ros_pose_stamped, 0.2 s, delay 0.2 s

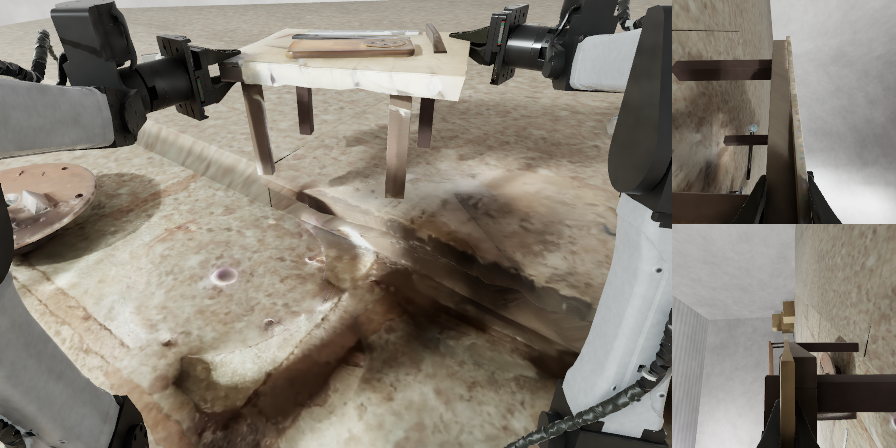R 519 -192 251, 66 75 -3, -5 0 -100, 7. L 446 144 243, 74 -68 -1, 3 2 100, 27. Camera -154 0 408, 80 1 -61, -1 -100 -2
right_pose: {position: {x: 0.5191, y: -0.1916, z: 0.2507}, orientation: {x: -0.668, y: 0.264, z: -0.233, w: 0.656}}
right_gripper: {position: 0.0068}
left_pose: {position: {x: 0.4457, y: 0.1439, z: 0.2425}, orientation: {x: 0.646, y: 0.297, z: 0.271, w: 0.649}}
left_gripper: {position: 0.0269}

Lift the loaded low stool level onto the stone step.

right_pose: {position: {x: 0.5366, y: -0.2350, z: 0.2701}, orientation: {x: -0.657, y: 0.254, z: -0.280, w: 0.653}}
right_gripper: {position: 0.0000}
left_pose: {position: {x: 0.4848, y: 0.1051, z: 0.2574}, orientation: {x: 0.643, y: 0.267, z: 0.290, w: 0.657}}
left_gripper: {position: 0.0000}
